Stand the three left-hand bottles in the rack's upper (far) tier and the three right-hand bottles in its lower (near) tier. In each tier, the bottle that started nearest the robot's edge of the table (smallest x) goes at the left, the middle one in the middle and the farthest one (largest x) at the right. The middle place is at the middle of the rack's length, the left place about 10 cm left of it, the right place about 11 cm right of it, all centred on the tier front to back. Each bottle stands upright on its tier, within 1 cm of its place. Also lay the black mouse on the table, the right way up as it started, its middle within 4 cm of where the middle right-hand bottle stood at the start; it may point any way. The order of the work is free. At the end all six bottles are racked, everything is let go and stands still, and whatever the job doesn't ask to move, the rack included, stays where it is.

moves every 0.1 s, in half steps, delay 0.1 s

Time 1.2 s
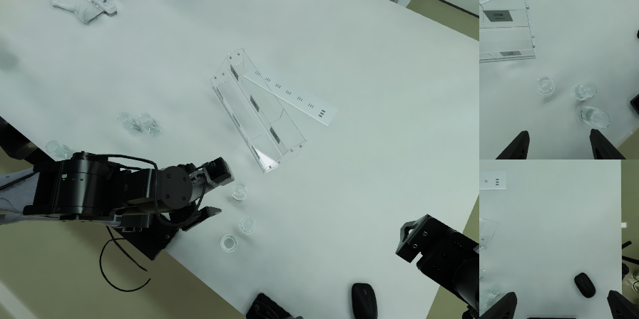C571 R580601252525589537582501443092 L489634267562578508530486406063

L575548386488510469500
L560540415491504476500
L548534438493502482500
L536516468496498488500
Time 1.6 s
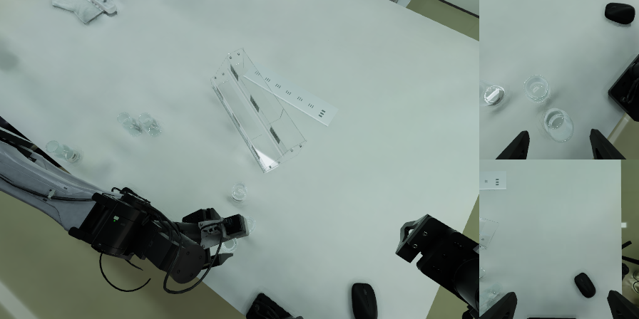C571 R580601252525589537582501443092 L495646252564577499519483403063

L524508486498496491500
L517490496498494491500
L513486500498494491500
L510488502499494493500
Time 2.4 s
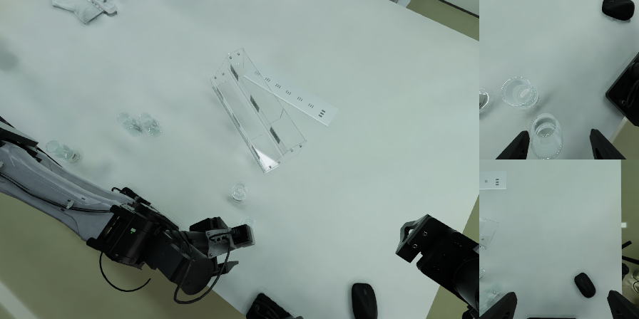C571 R580601252525589537582501443092 L498649249564576498519482403063

L508490504501496494500
L505492503
L504494502
L503494500
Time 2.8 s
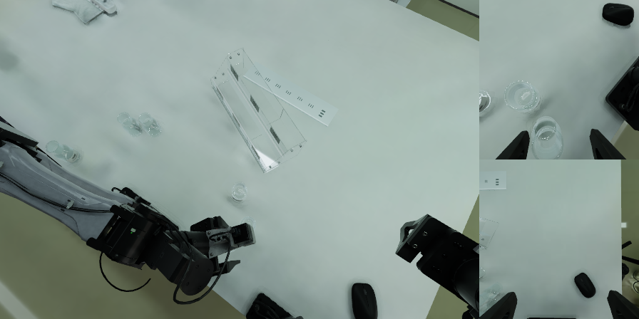C571 R580601252525589537582501443092 L499649249566575500520482404063

L502496499
L502496499
L502496499
L502496499
L502496499
L502496499
L502496499
L500496497
L502496499
L500510497502500506500
L499522498506500511500
L494556499513500526500
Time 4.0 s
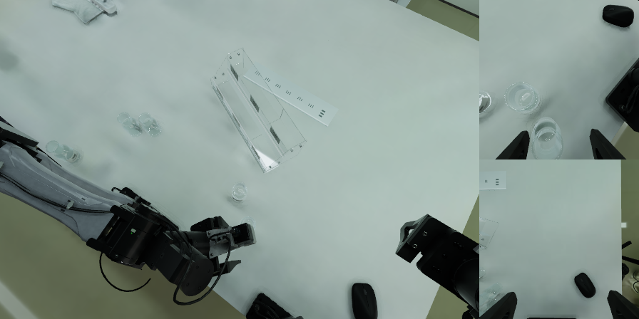C571 R580601252525589537582501443092 L499649249565576501520483403063

L488584504519502536500
L483588508520500538500
L481582508518500535500
L485554507512500524500
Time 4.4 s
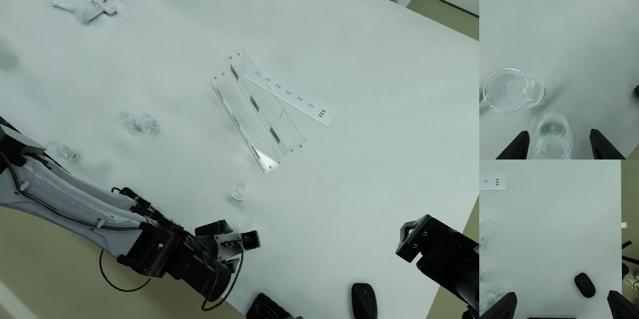C571 R580601252525589537582501443092 L497661250551586509522497403063

L488534504507500515500
L491514502503500507467
L494508502501500504467
L494508502501500504483
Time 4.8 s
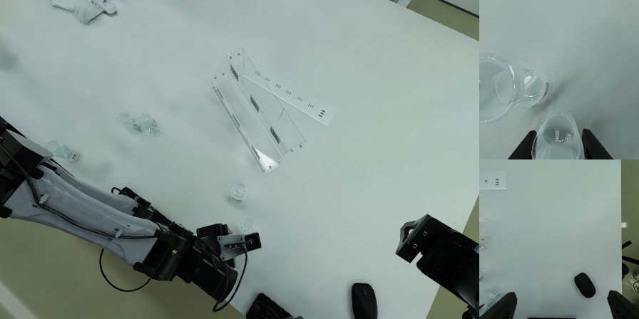C571 R580601252525589537582501443092 L496665251545589512522502402045

L493508501501500504488
L494508502501500504488
L494508502501500504488
L491508502
L491508502
L487484506502500506490
L481458508503500507490
L478414518505500509490
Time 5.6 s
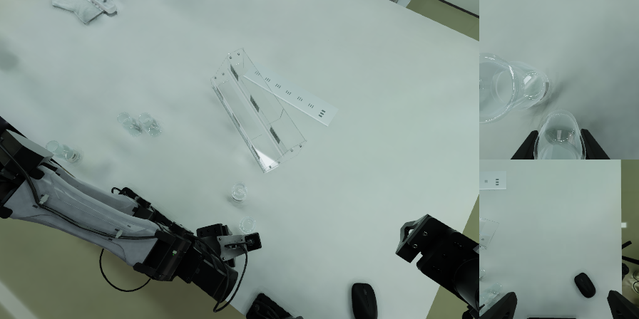C571 R580601252525589537582501443092 L496665251544589513522503403043

L477378526503500507490
L467360542502502506490
L451364557502504509490
L436392593505506509490
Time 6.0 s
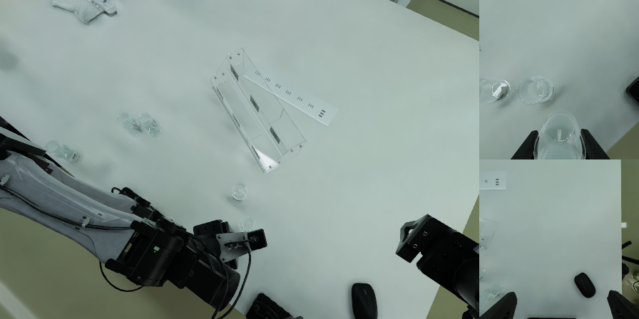C571 R580601252525589537582501443092 L498645252547588512524501403043

L432412616505506506490
L435452640508508501490
L446480641509512495490
L468488652512514493490
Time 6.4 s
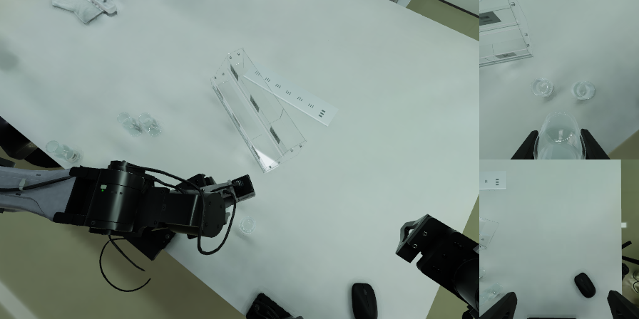C571 R580601252525589537582501443092 L491630275548586518534501406043

L490492660517516492490
L507488669517518489490
L519484680520518486490
L530476694522516482490
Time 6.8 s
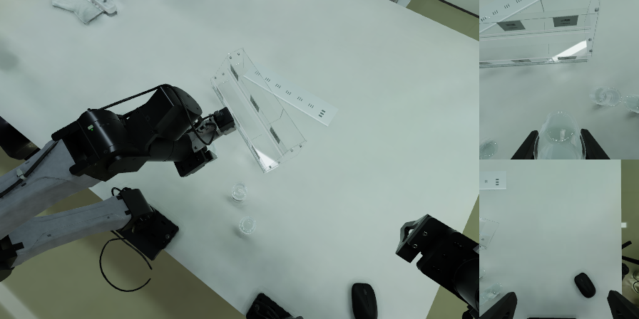C571 R580601252525589537582501443092 L483631305543586528547505412043

L539464705529514479490
L549476707531512478490
L553492709529508479490
L555528674520506484490
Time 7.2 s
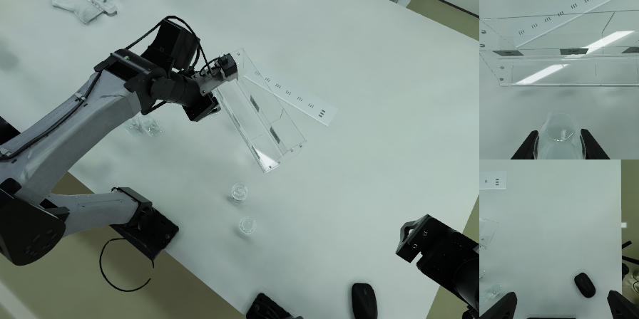C571 R580601252525589537582501443092 L485636342542584533551508414043

L552548641514506489490
L543540589508508491490
L535526556505508491490
L525504528507508492490
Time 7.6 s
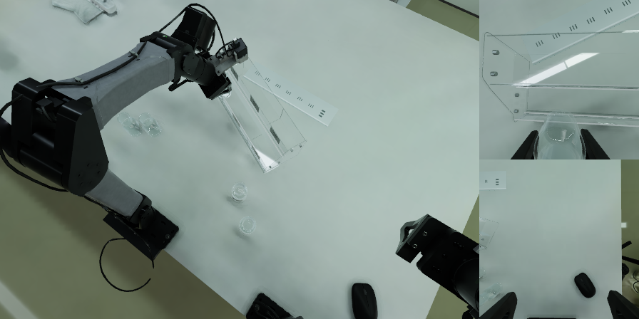C571 R580601252525589537582501443092 L490648357541585533552508415043

L521494514507508492490
L518486509507508492490
L516486507507508492490
L513486507505506493490
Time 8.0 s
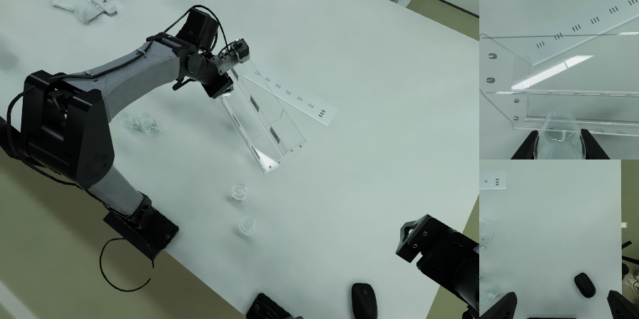C571 R580601252525589537582501443092 L491650359541585533552508415043

L513486507505506493490
L513488507505506493490
L512488508505506493490
L512488506505506493490
L511490504502506493490
L510492502501504494490
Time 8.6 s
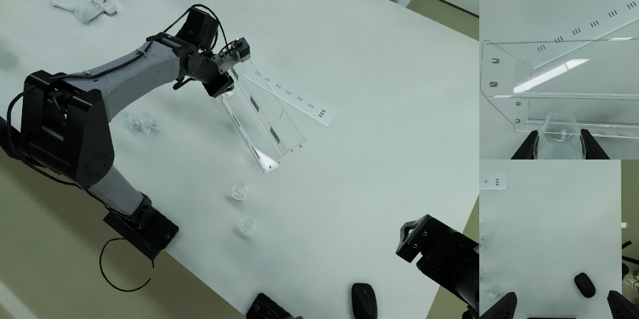C571 R580601252525589537582501443092 L492649360542584534551509414043

L506494501
L504498499
hold
hold
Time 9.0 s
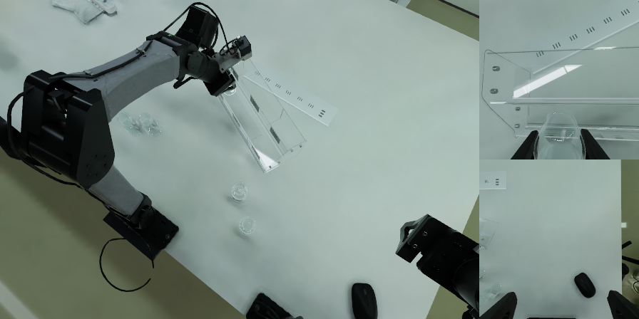C571 R580601252525589537582501443092 L493648360545583533550508414043

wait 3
L499502498
L498506501
L498512501498500501490
L501522504495500504490
L502528506494500505490
L502536506491500505490
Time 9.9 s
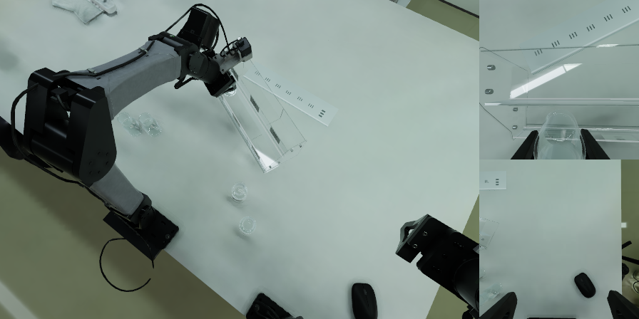C571 R580601252525589537582501443092 L493650360544584532549507413043

L501542504491500505490
L501546504489500506490
L502550506489500506490
L503544507491500505490
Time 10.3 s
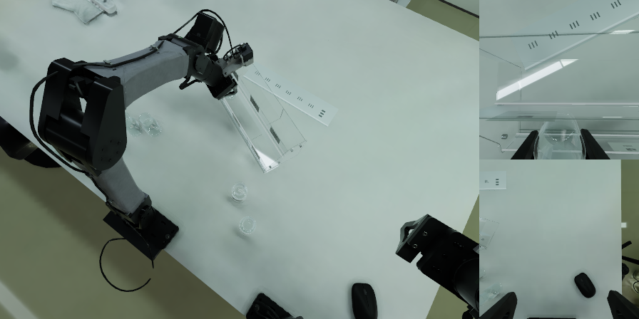C571 R580601252525589537582501443092 L494657361542587527549503413043

L501540504491500505490
L501526502495500504490
L500516500
L499510498498500501529
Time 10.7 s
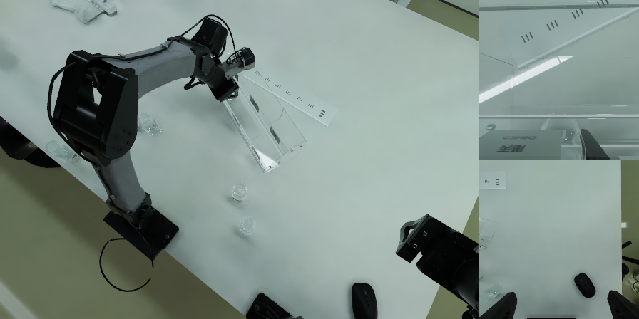C571 R580601252525589537582501443092 L494663362540589524549501413043

L496510498497500503529
L496510495497500503520
L495510494
L494512492
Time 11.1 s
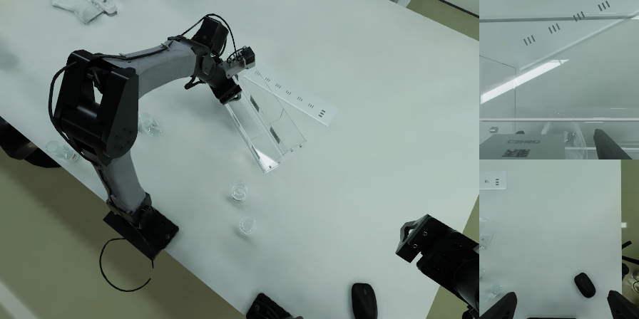C571 R580601252525589537582501443092 L495663363540588524549501413071

L494512492
L497486493503500500500
L497458497507500497500
L496432495515500493500
L494404492521500491500
L501404469517504492500
L504426445506506495500
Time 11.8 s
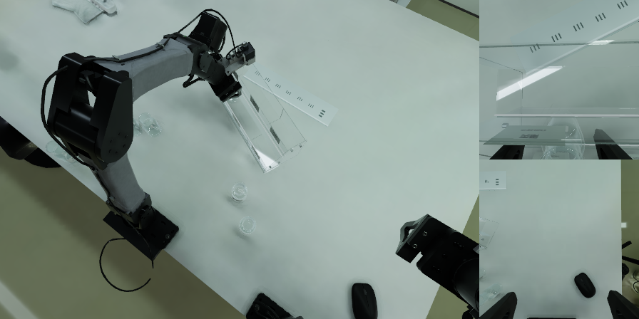C571 R580601252525589537582501443092 L495656364543586529549505413071

L503452408495508497500
L504468374487510497500
L504468340487512493500
L506458323491514489500
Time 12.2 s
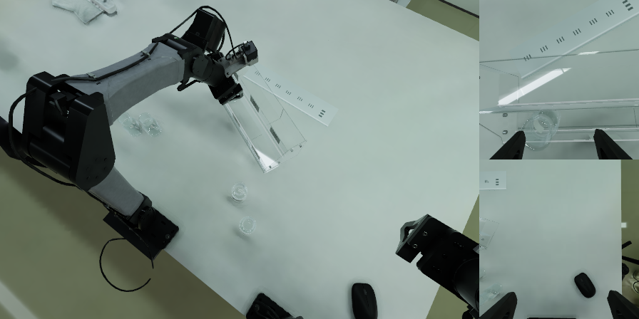C571 R580601252525589537582501443092 L497648353547583529544506411071

L511464322494512487491
L513474331499510486491
L509492333494508487495
L506502336493506488500
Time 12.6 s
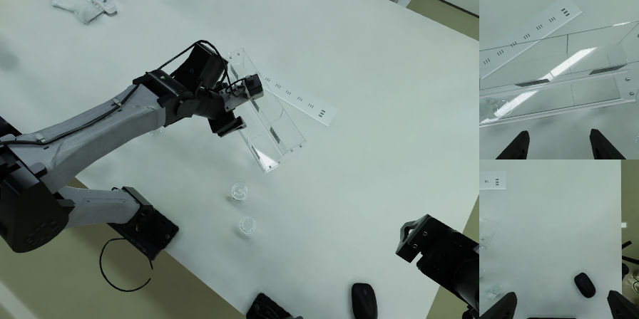C571 R580601252525589537582501443092 L501642325556580522533504406063

L507502346494502487500
L506502351497500487500
L510504359496496485500
L513506363497494484500
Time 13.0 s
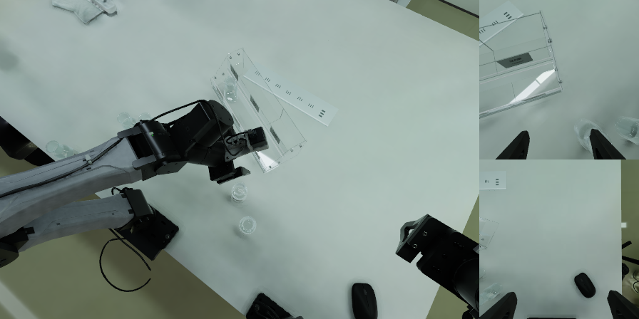C571 R580601252525589537582501443092 L504642295563577510519498402063

L514508373497494484500
L516510382496492483500
L513518415497490490500
L514526437497488497500
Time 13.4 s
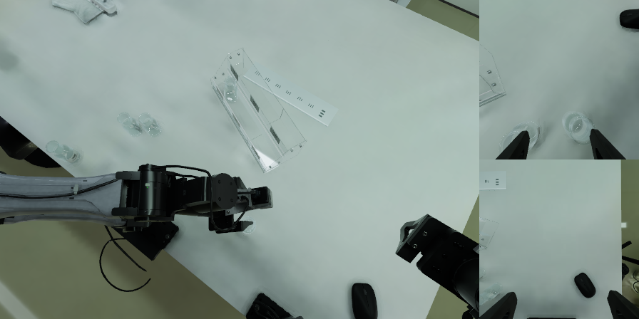C571 R580601252525589537582501443092 L507645268566575499504495400063

L513526474500484500500
L510524497501484502500
L510506512502484496500
L509494518502486493500
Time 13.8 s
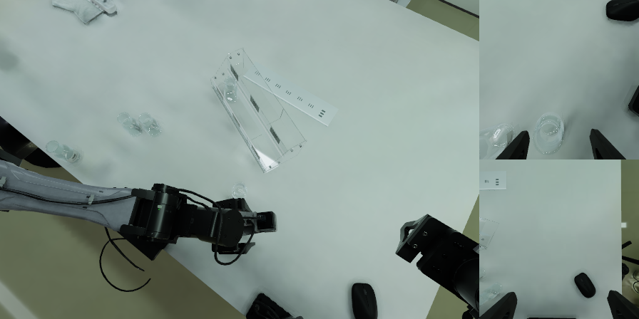C571 R580601252525589537582501443092 L508649259564577497504493400063

L508490517504486492500
L507490518504488492500
L507490518504488492500
L507490518504488492500
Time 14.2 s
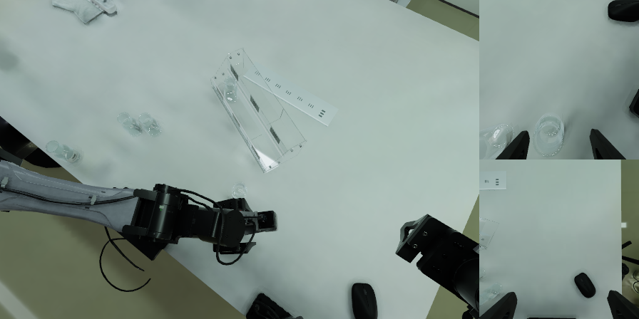C571 R580601252525589537582501443092 L509649260564577497505493400063

L507490518504488492500
L505490516504488492500
L504492515502490493500
L502494512502492496500
L499498506
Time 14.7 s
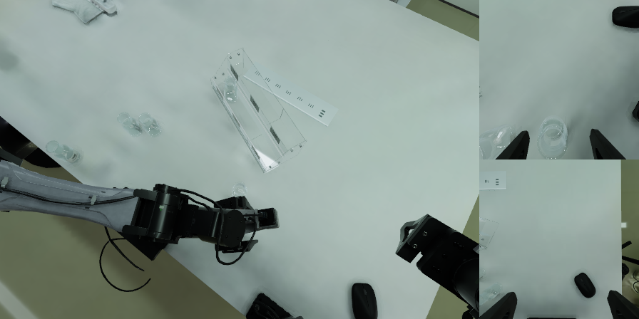C571 R580601252525589537582501443092 L510648261566575501509494401063

L497500503
hold
L496502498
L496504498
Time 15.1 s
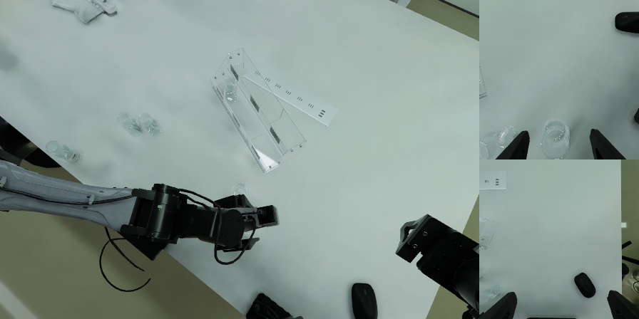C571 R580601252525589537582501443092 L510647262567574503511494401063

L497504497
L497504497
L499504498
L497504500
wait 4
L499516498501502507500
L497530500502502512500
L493566501504502527500
L488596502506502539500
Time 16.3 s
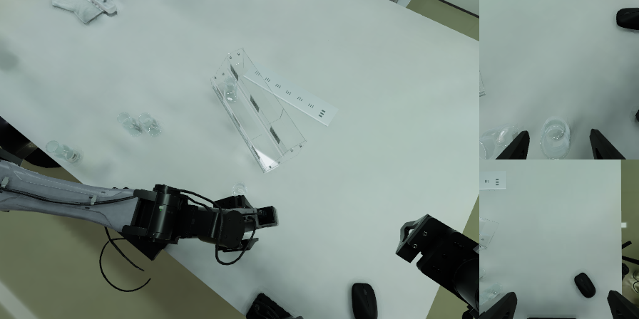C571 R580601252525589537582501443092 L509651262563577503511495401063

L483602501505502542500
L482590499505502537500
L487558500503502523500
L492538499503502516500
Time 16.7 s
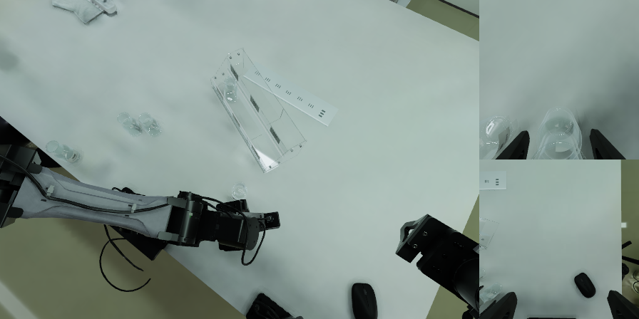C571 R580601252525589537582501443092 L506665262546589506511501401063

L497518500501502507467
L499512498499502506467
L499508498501502504484
L499508498501502504488
